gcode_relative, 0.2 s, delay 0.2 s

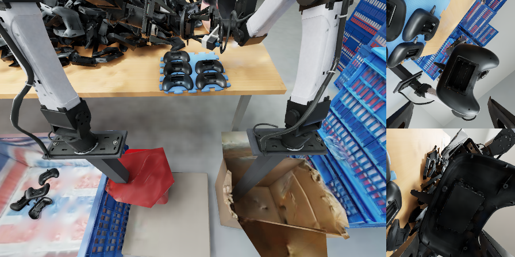R 417 -24 164, 16 99 -3, -14 5 99, 72. L 370 65 180, 4 -95 -31, 62 -22 75, 91. Camera -249 -3 418, 59 -2 -81, -2 -100 1

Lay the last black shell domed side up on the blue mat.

T1 G91 G1 X0.0 Y0.0 Z0.0 A0.0 B0.0 C0.0 S67.1
T2 G91 G1 X-1.5 Y-10.9 Z4.2 A1.0 B0.1 C0.5 S91.8
